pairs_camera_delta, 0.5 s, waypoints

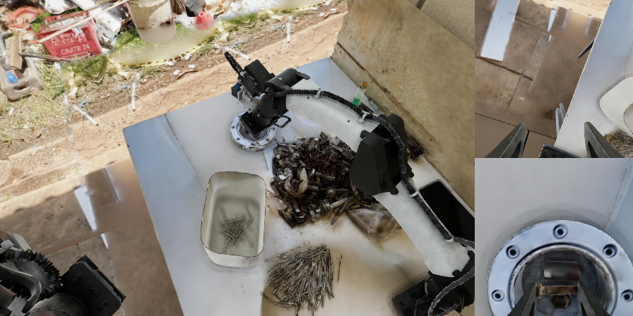R 45 -87 854, -23 28 93, 75 -56 35, 41. L -206 178 365, -34 18 92, 68 -63 37, 60. Camera 713, 0 -51 -86

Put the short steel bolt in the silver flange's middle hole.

R: position x=+0 y=-2 z=+6 rotation rx=+1.6 ry=+0.1 rz=+0.1 grip=-41 | L: position x=+0 y=+0 z=+0 rotation rx=+0.0 ry=+0.0 rz=-0.1 grip=+1
